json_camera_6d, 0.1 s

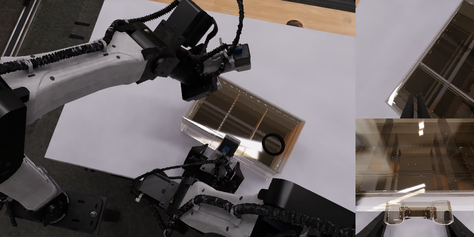R 98 89 691, 43 -46 77, 85 50 -17, 77. L 83 -74 653, 62 20 76, 10 94 -33, 6. Camera 709, 0 -34 -94
{"right": {"position": [0.098, 0.089, 0.691], "rotation": [0.311, -0.730, -0.608, 0.846, 0.505, -0.173], "gripper": 0.077}, "left": {"position": [0.083, -0.074, 0.653], "rotation": [0.782, -0.276, -0.559, 0.099, 0.940, -0.325], "gripper": 0.006}}

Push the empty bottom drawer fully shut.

{"right": {"position": [0.103, 0.090, 0.696], "rotation": [0.298, -0.719, -0.627, 0.844, 0.505, -0.179], "gripper": 0.078}, "left": {"position": [0.074, -0.069, 0.658], "rotation": [0.808, -0.282, -0.517, 0.108, 0.934, -0.341], "gripper": 0.006}}
